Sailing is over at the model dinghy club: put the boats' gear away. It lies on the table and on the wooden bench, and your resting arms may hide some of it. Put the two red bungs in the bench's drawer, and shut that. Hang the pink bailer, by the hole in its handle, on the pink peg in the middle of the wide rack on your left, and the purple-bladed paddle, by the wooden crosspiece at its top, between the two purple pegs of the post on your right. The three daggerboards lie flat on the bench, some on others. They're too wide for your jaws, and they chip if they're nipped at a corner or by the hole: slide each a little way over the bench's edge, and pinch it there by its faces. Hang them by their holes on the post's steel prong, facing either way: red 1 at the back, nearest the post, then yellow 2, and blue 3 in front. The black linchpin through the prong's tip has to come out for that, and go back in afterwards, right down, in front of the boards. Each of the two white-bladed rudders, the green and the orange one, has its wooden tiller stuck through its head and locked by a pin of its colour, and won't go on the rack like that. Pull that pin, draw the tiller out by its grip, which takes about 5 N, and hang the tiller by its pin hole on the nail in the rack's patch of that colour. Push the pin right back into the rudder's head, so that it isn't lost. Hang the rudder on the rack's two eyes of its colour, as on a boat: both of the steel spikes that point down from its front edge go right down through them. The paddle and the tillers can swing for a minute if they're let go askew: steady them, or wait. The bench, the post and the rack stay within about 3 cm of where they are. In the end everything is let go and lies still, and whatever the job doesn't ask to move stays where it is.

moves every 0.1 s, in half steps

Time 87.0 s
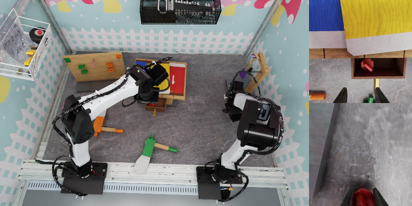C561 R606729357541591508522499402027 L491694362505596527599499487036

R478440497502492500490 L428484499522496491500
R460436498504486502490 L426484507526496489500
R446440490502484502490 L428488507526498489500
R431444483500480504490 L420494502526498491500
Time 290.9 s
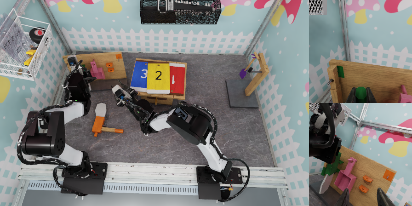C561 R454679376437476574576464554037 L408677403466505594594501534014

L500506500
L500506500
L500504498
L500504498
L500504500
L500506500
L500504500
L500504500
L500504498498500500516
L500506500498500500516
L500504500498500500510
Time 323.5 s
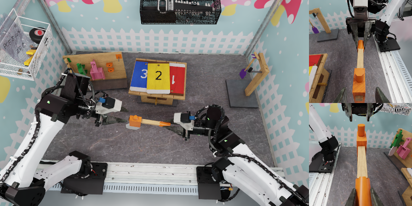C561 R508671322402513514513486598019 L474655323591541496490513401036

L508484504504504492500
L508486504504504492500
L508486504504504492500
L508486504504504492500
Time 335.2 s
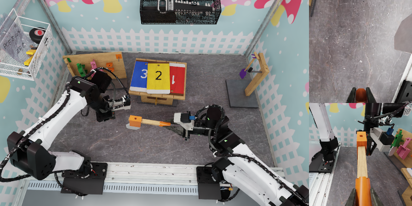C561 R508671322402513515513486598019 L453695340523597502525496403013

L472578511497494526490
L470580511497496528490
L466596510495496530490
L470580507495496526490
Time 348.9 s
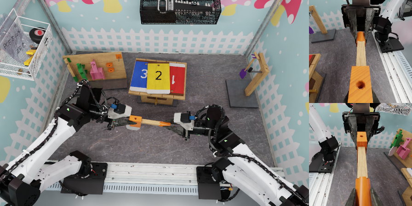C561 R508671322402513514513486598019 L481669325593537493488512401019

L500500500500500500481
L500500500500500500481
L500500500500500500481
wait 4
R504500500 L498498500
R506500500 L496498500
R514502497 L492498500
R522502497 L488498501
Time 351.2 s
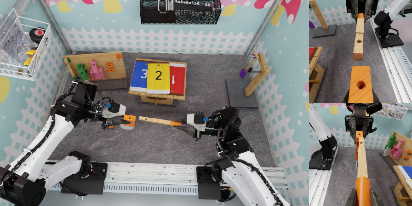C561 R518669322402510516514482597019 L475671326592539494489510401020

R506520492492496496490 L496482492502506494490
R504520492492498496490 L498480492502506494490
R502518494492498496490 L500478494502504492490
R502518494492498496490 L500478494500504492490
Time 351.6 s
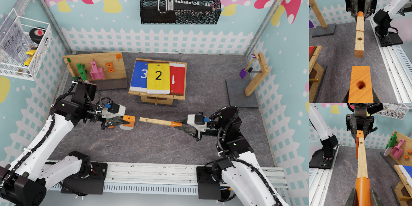C561 R518669321402510516514482597019 L475671326591540494489511401020

R502516496492498496490 L500476494502504492490
R502516496492500496490 L500476494502504492490
R502516496492500498490 L502476494502504492490
R502514496492500498490 L502476494500504492490
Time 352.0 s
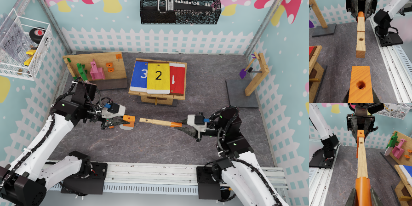C561 R518670321402511515513482597019 L475671326591540494489511401020

R502514498492500498490 L502476494500504492490
R500516498492500498490 L502476494502504492490
R500516498492500498490 L502476494502504492490
R500516498492500498490 L502476494502504492490
R502516498492500498490 L502476494502504492490
R502516498492500498490 L502476494502504492490
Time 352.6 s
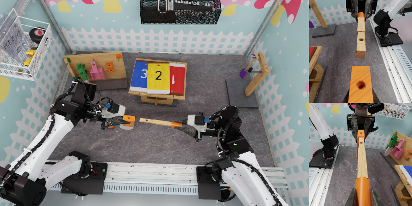C561 R518670321402510515513481597019 L475671326592539494488511401020

R502516498492500498490 L500478494500504492490
R500516498492500498490 L500486496500502494490
R500516498492500498490 L500492496
R500516498492500498490 L500498496
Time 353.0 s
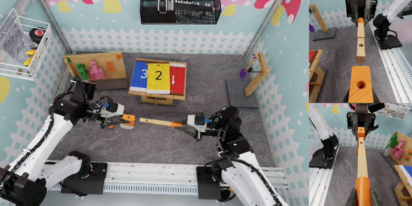C561 R518670321402510515513482597019 L475669326593537493488512401020

R502516498492500496490
R502516498492500498490
R502514498492500498490
R500514498492500498490
R500512498494500498490
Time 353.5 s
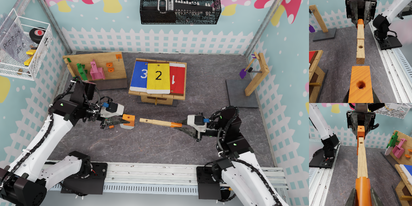C561 R518670321402511515513482598019 L475668326593537493488512401020

R500512498494500498490
R502512500494500498490
R502512500494500498490
R500512498494500498490
R500508502494504498490 L488504507498496504490
R502506508496508496490 L479504513498492506490
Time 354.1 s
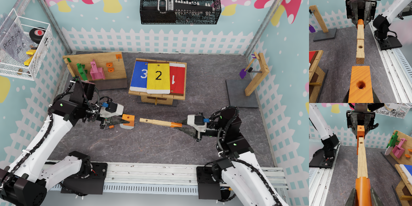C561 R518670321402511516514482598019 L474668326593537494489511401020

R495502526496522496490 L461508532499480512490
R488498543498532494490 L452508548501472518490
R471496561498540496490 L453514562501466522490
R462494582500548498490 L457522572501462526490
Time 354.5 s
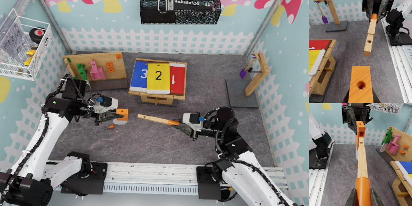C561 R515671324404514524522484596019 L468669333591541507502511401020

R468492582502546500490 L467524560499468524490
R468488590504550502490 L469522565499466522490
R464478594508550506490 L467518572501464520490
R460474588508546510490 L467514574503462518490
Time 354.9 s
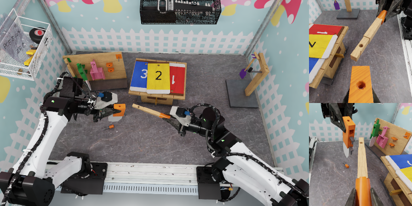C561 R507676334410519539537486592019 L463672340585549519516510402020

R458470594509548514490 L467514578505460516490
R458462596511550518490 L466514582505456516490
R460448588515546519490 L465516578505458514490
R458446588515546523490 L463520578503454512490
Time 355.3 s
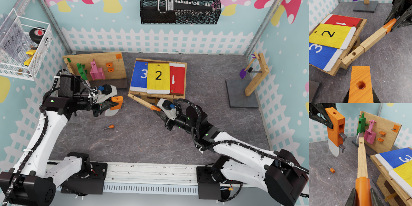C561 R499679345419520554553487584019 L460672348578552533532513406020

R458446588515548527490 L462522580502452508490
R462450580513544525490 L463520576504456508490
R462452580511544528490 L462516580506452506490
R460448582511546532490 L460514584508450504490
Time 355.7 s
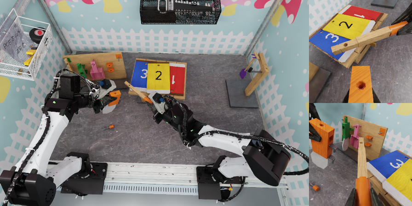C561 R491679355429515569568488573019 L457675356570554547548513413020

R463452574509540530490 L463512576508454502490
R465460570507538530490 L460510584510450500490
R469460567507538530490 L456508592514444497490
R474464555507532528490 L453510600516440495490
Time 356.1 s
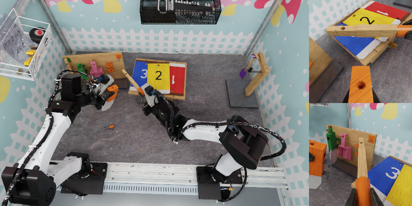C561 R483678365440508579579494561019 L452679365560553561565513425020

R482468541505526522490 L451508602518436491490
R497470524505518518490 L449498602519436487490
R501470516505514514490 L451492602523436485490
R500476510504508510490 L453486600527438483490
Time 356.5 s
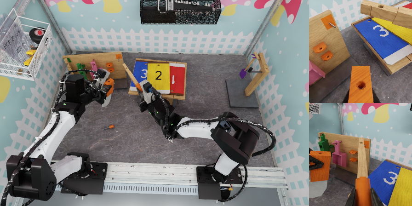C561 R482677368445504584584498555019 L447683377544548576583510445020

R498482506504506508490 L452484598529438481490
R496484504504504506490 L450482594531438479490
R496484504504504506490 L452476590531440477490
R496488504502504506490 L459468570529452483490
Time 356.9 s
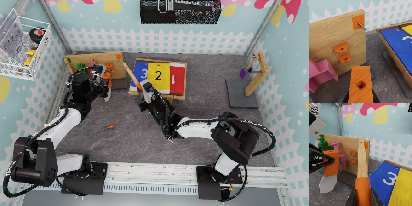C561 R482676369446503584584498554019 L442687388528541587594505467020

R496488504502504504490 L467464562527460485490
R496488504502504504490 L472464555526466489490
R496488504502504504490 L476472553524470489490
R496488504502504504490 L480474541520476493490
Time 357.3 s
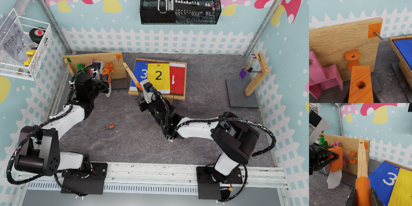C561 R482676369446503584584498554019 L440687394521536591597501477020

R496488504502504504490 L484464537520482495490
R496490504 L488460535520484497490
R498494504 L490462539518486497490
L490464541516486499490
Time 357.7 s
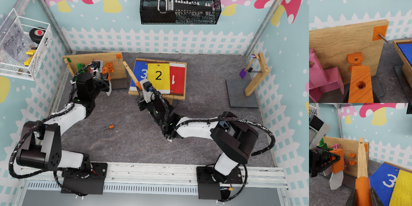C561 R482675369447502585585499553019 L440688397519534592598500480020

L492460536516488499490
L492458534516488499490
L491462532516488499490
L491464530516488499490
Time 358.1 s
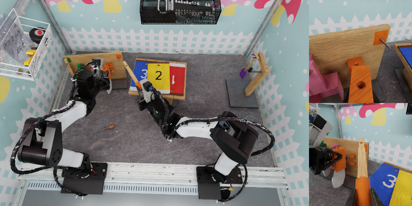C561 R482675369447501585585499553019 L440687399519534592598500480020

L489466525516488499490
L489466523514488499490
L489464521516488499490
L489464521514488501490
L489466521514488501490
L489466521514488501490
L489466521514488501490
L491466520514488501490
L491466520514488501490
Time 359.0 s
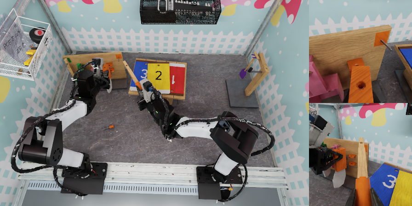C561 R482675369447501585585499553019 L440687400518533593598500481020

L491468520514488501490
L491468518514490499490
L491468518514490499490
L491468518514490499490
L491468518514490501490
L491468518514490501490
L491468518514488501490
L491468518514490501490
L491468518514490499490
L491468518514490499490
L491468518514490501490
L491468518514490501490
L491468518514490501490
L491468518514490501490
L491468518514490501490
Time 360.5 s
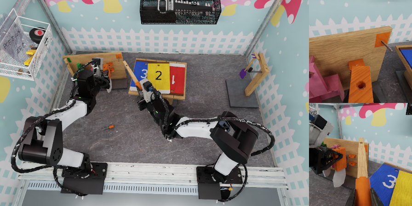C561 R482675369447501585585499553019 L440686400518532593598500481020

L493470518512490499490
L495476514510492500490
L496486506506496500490
L496496502
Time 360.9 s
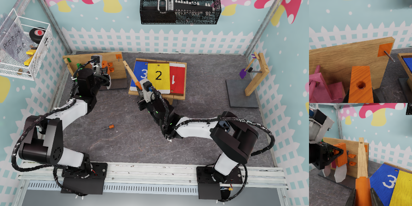C561 R482675369447501585585499553019 L439683402515528595599501484020

hold
hold
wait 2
L498502502
L498502504
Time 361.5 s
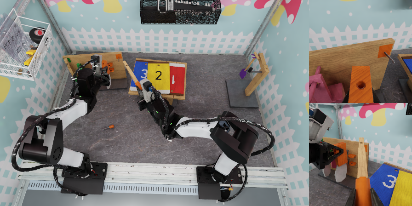C561 R482675369447501585585499553019 L439683402515527595599501484020

L500502510
L501500516
L503496520
L503494520
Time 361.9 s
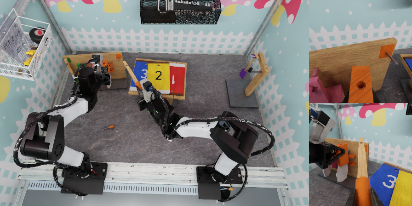C561 R482675369447501585585499553019 L440684404515528595599501485020

L503492514
L501494512
L501496512
L501498512
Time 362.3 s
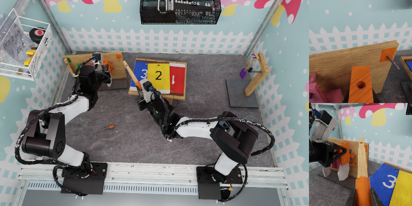C561 R482675369447501585585499553019 L440684406514528595599501485020

L500500508
L500498504
L500496504
L500496504
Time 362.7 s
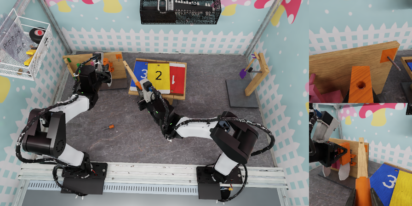C561 R482675369447501585585499553019 L440684407514528595599501485020

L500496502
L500496502
L500494502
L500496502
L500494502
L500494502
L500496502
L500494502
L500494502
L500494502
L500496502
L500496502
L500496502
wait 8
L500502500498498500509
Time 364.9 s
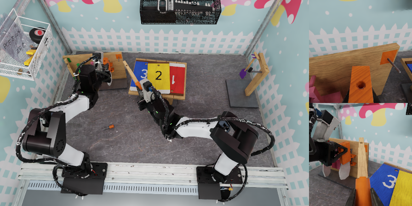C561 R482675369447501585585499553019 L440683407514527595599501485020

L500504500
L500508498
L502514498500500500500
L502520496
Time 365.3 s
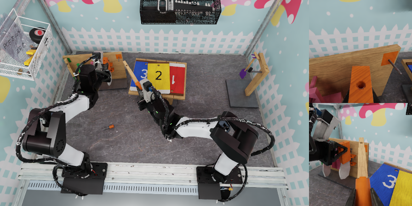C561 R482675369447501585585499553019 L440683408514527595599501486020

L502526496
L502532494
L502540494
L502540492
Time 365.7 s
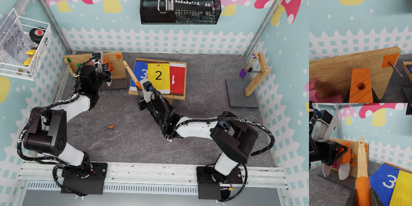C561 R482675369447501585585499553019 L440683408513524596599501486020

L502546492492502500500
L502546490492502502500
L502548490490502502500
L502550490490502502500
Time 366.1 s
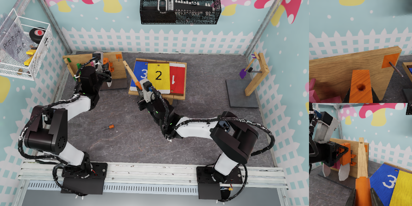C561 R482675369447501585585499553019 L440683409514522597599500486020

L502550490488502503500
L502548490488502503500
L501548488486502503500
L501550488486502503500
L501550488486502503500
L501550488486502503500
L501550488486502503500
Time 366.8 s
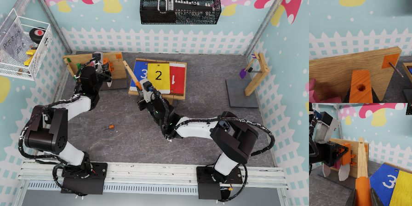C561 R482675369447501585585499553019 L440683409514521597599500486020

L501550488486502503500
L500548490486502503500
L500546490486500505500
L500536490488500505500
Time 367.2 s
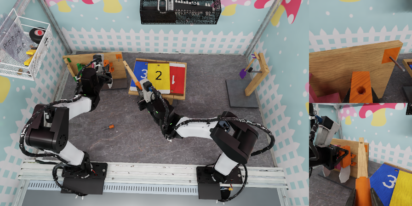C561 R482675369447501585585499553019 L440686408514523596599500486020

L500526492490500502500
L500524492490500502500
L500516492492500502500
L500508494
